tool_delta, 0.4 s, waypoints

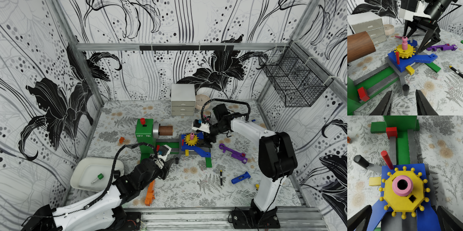R 134 768 488, -69 72 4, 8 3 100, 94. L -20 716 346, 59 37 72, 77 0 -63, 31. Camera 884, 0 77 64, 100 0 0

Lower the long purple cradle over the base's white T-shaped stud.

R509498489500502498499 L500500500500500500499
